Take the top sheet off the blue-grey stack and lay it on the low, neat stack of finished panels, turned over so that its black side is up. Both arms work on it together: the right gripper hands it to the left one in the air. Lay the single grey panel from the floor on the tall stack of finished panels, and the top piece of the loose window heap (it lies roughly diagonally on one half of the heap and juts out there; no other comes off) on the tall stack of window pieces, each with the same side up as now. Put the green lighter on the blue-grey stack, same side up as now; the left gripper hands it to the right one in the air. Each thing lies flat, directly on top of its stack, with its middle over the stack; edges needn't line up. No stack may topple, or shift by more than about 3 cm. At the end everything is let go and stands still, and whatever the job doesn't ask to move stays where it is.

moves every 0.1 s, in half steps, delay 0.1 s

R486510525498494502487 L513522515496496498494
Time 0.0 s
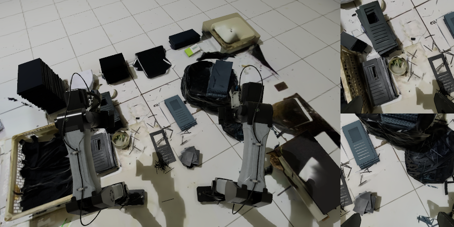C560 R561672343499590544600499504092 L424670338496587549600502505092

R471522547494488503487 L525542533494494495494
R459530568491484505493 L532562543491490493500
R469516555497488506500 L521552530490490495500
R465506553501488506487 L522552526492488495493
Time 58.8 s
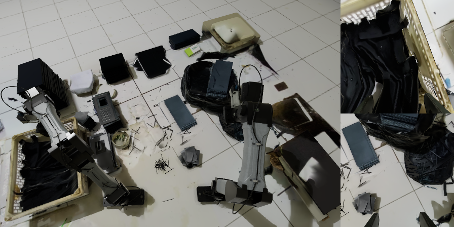C560 R561672344499589545600499504049 L348697337454588489493509599066

L480492438491506493500
L484494434491508491500
L479494422491506489500
L484492438493506493500
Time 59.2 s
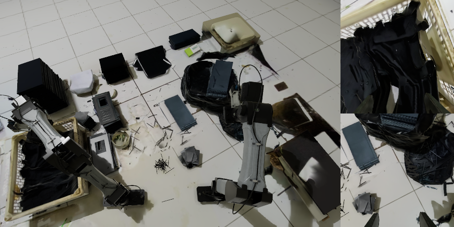C560 R561672344499589545600499504049 L344697325459590485495514599066

L488492439493508493495
L492494435493508491495
L488494418493508489500
L490494435493506491500
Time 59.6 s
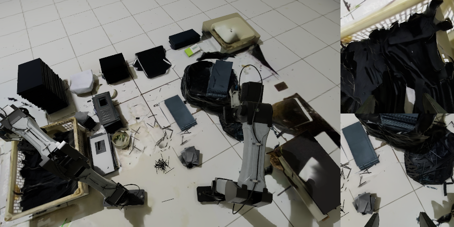C560 R561672344499589545600499504049 L341697313463591483497517598061

L496494437493508491500
L498496436495508489500
L500494420495508487500
L498492436497506492500
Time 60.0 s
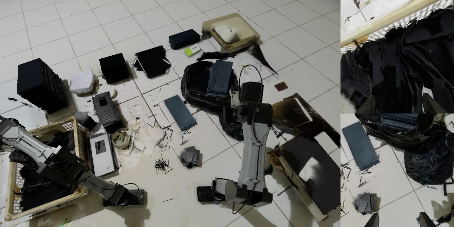C560 R561672344499589545600499504049 L340697301468593480499520598061

L504494438497508492500
L508496434497510490500
L510496419497508488500
L506496438497508492500
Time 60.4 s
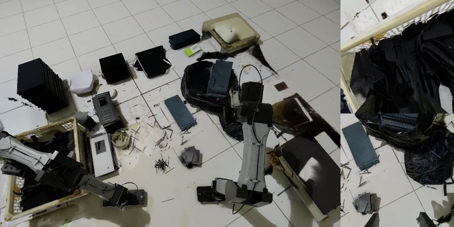C560 R561672344499589545600499504049 L340696289473594480501522598061

L512496441499510492494
L516498437499510490494
L518496421501508488500
L514494441501508490500
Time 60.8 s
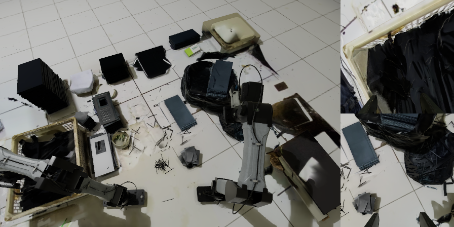C560 R561672344499589545600499504049 L342696277478595479504522597056

L519496446501510490500
L526498442503512490500
L531498427503510490500
L523496444503508492500
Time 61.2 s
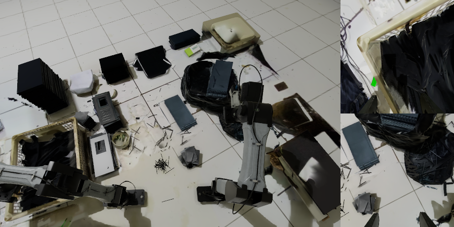C560 R561672344499589545600499504049 L345696265483597481507521598056

L527496448503510492500
L533500447505512490500
L541498432505510490500
L529496449505510492500
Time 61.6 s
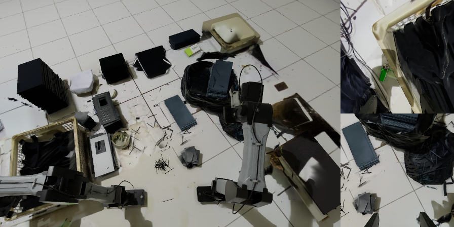C560 R561672344499589545600499504049 L351696254487598482509519598056

L532498455505512494494
L541500454507512493494
L550498439509512493500
L536496455507510495500
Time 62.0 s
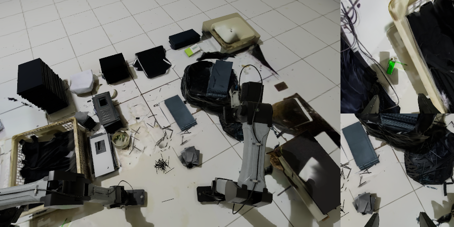C560 R561672344499589545600499504049 L357696244491598485512516598050

L532514461509512495500
L534532461511512493500
L539544450511512493500
L522558462509510495500
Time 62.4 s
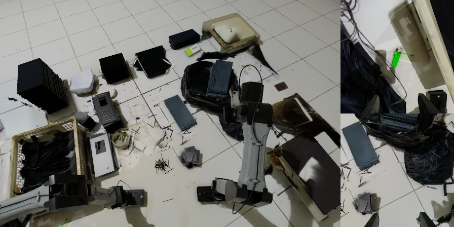C560 R561672344499589545600499504049 L365699235495599489514511598050

L506570480509510495500
L495580493509510493500
L494560495507506495500
L496570500507504491500
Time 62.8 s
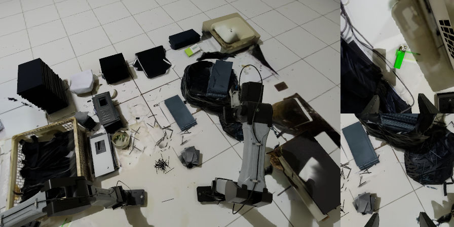C560 R561672344499589545600499504049 L367710231497600492519508598050

L498584500509502491500
L500598502509500487500
L502582504509500487500
L504570504507500489500
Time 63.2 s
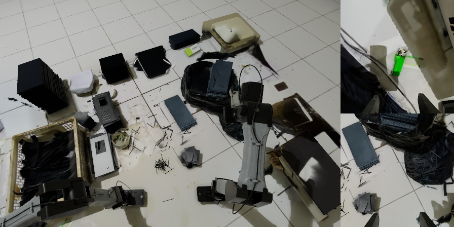C560 R561672344499589545600499504049 L367720231500600494519506598050

L504560504507500493500
L505558507507500493500
L505554507507500493500
L504548504505500492500
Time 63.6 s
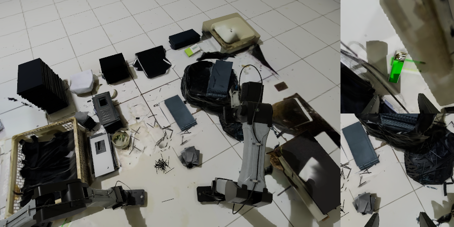C560 R561672344499589545600499504049 L368728231502600495520504598050

L504542504505500492500
L502538502505500492500
L502536502505500494500
L502536502505500494500
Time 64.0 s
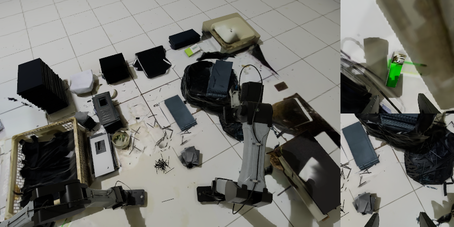C560 R561672344499589545600499504049 L369732232504600496520503598050

L504536504505500492500
L502532502505500494500
L500526502505500494500
L498520502505500494500
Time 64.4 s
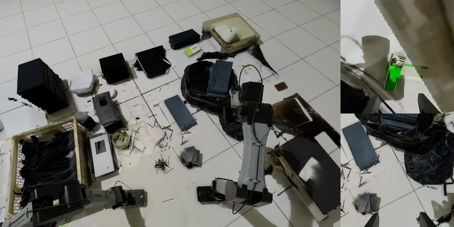C560 R561672344499589545600499504049 L369734232504600496520503598050

L498520502504500496500
L498518502
L498518502
L498514502
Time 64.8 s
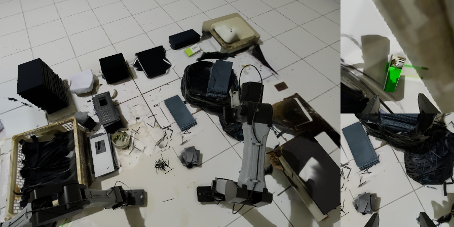C560 R561672344499589545600499504049 L369735232506600497520502598050

L498508500
L498502500
L496500498
hold
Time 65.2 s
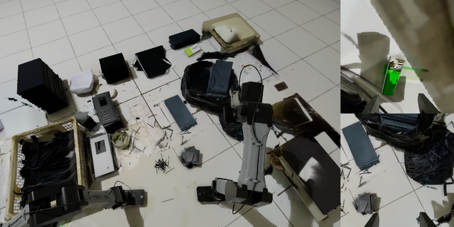C560 R561672344499589545600499504049 L369737233506600498520500598050

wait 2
R475508512502484502500 L486518499500504500500
R450516521503468506500 L474536497500508500500
R427526525505456509500 L474544499500510498500
R411530524503446508500 L476538504500510498500
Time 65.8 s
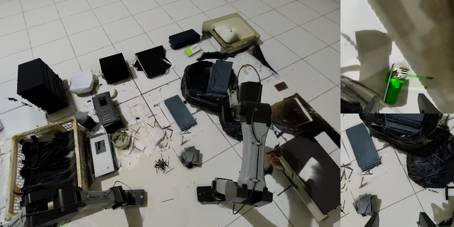C560 R558673346496588547599499511049 L368741232507600498521500598050

R406530517503444508500 L477526506498506502500
R404528513505444509500 L477520508
R403530509505442511500 L483510508
R403530503505442511500 L493504509
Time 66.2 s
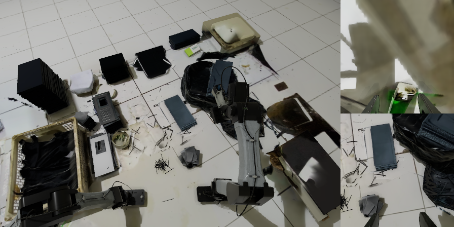C560 R543678349478586546592503539049 L365747231506600498523500597050

R402528499507442511500 L493500507
R402530495507442511500 L493498507
R403528487507442511500 L493498507
R403528483505444511500 L493498507
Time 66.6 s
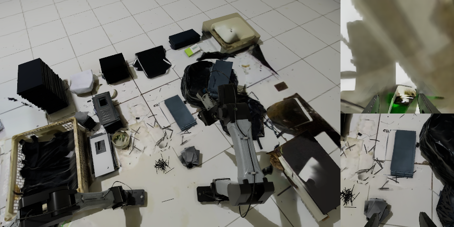C560 R531681350464583543580504560049 L365747231506600498523500597050

R402526476507444513500 L496498504
R404528473507444513500 L496498500
R407530467507444513500 L498498498498498500465
R407528463507442513500 L498498498498500500465
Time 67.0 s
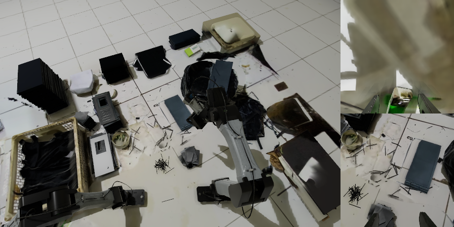C560 R517685347449579535561504579049 L364747232506600498524500597041

R410526457507442515500 L498498498498500500484
R410526453507442515500 L498498498500500500493
R413528447507444515500 L498476498500484500493
R415530444506444517500 L498456498500468500494
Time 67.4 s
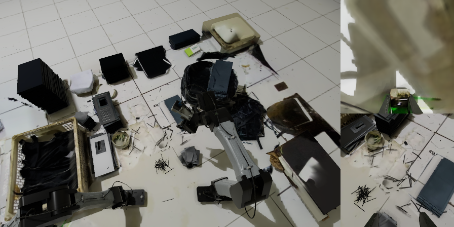C560 R505688342437574524538502593049 L364746232506600498524501597022

R425528445505448515500 L494432495500464502504
R435524445505452515500 L489414493497468508500
R444522452505458513500 L483410492495474512500
R461518464501470510500 L483400492494484516500
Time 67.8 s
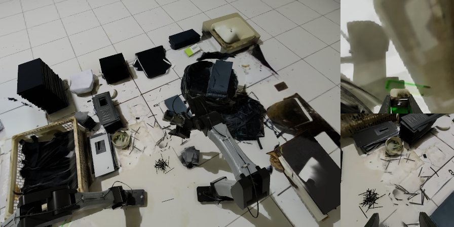C560 R493691334427568510513499599049 L363737232509600499508500600022

R476514476497482506500 L487394493494490516500
R483512484496488504500 L489392493494494518500
R485512489496490502500 L490414495494496516500
R487512489496492502500 L496416500497498514500
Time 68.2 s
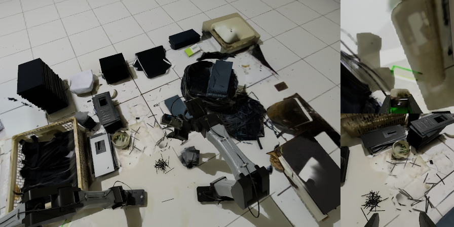C560 R492691332425566508508498600049 L361725231504600497504503600022

R487512489496492502500 L506410503497498512500
R491510491498494502500 L506396505496500516500
R494506495 L502412502494500516500
R498502498 L498420522496500516500
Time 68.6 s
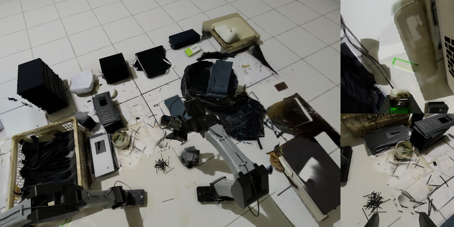C560 R491692331425566505505499600049 L361713231501600496504504600022

L500428544499500512500
L498422562501500514500
L498434544500498516500
L497450552503496514500
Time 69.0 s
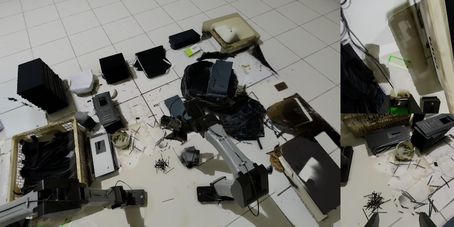C560 R490693331425565504505499600049 L360704237498600495505505600022

L497466568505496509500
L494470588507498507500
L497472568507496509500
L500474566507494511500
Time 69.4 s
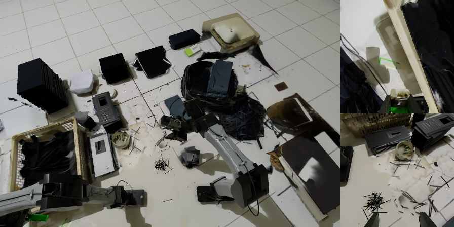C560 R490693331425565504505499600049 L358702248496600496507504600022

L505478573507494509500
L506482587509494507500
L507488569510494505500
L514492566510494503500
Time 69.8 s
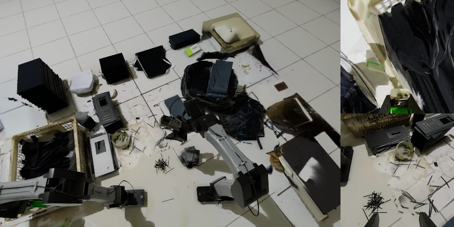C560 R490693331425565504505499600049 L356700260494600498506502600022

L519494572508494501500
L522494586510496501500
L520494566510494503500
L524494565510494503500
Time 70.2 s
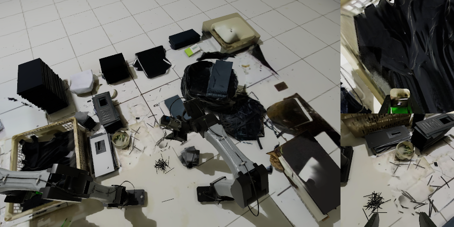C560 R490693331425565504505499600049 L357700274494600502507499600022

L529494569510494501500
L534494584510496499500
L528492563508494501500
L532494559508494499500
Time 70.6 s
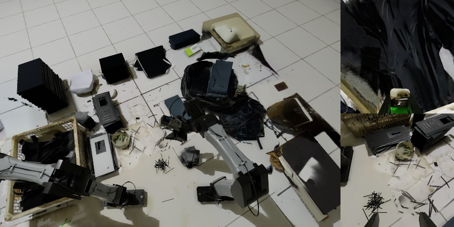C560 R490693331425565504505499600049 L359701284495600504507496600022

L538494564508494499500
L545494575510494499500
L539494558510494499500
L541494552508494499500
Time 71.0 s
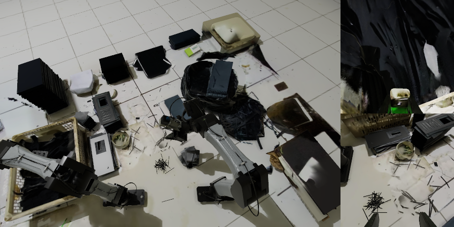C560 R490693331425565504505499600049 L364701295496600506507494600022

L547494557508494497500
L556496570508496497500
L545494551508494497500
L550494547508494497500
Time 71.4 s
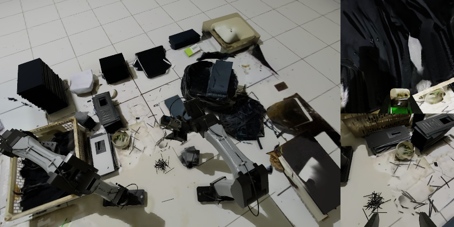C560 R490693331425565504505499600049 L369702306498600508507492599022

L555494550507494495500
L566496561507494495500
L554496543507494495500
L557496538507494495500
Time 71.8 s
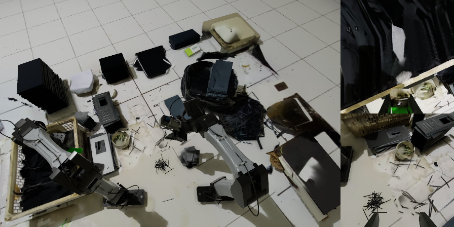C560 R490693331425565504505499600049 L378702317501599510507490599022

L562494540507494495500
L574496549507496493500
L559494536507494495500
L560496528505492492500
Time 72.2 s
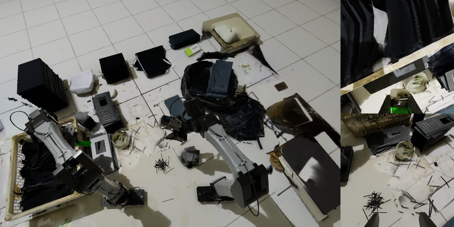C560 R490693331425565504505499600049 L387703325504599511507488599022

L570496529505494492500
L581496536505496490500
L564494526505496492500
L564496520505494492500
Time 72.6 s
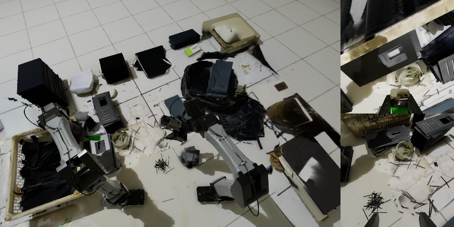C560 R490693331425565504505499600049 L395703331507599512507488599022

L573498519503494492500
L588498523503496490500
L567496515503494492500
L567496511503492492500
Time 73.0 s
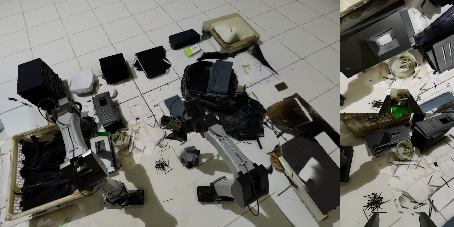C560 R490693331425565504505499600049 L406703336510599512507488599022

L573496509501494490500
L590496509499496490500
L568496503501494490500
L569498497499494490500
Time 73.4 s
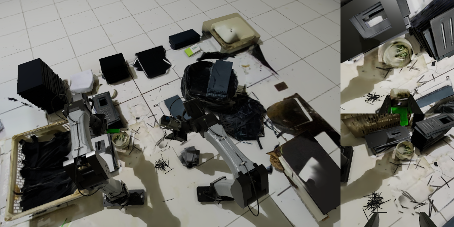C560 R490693331425566504505499600049 L418704340514599511507488599022

L577498495499494490500
L591498497499496490500
L569496493499494492500
L568496486497494492500
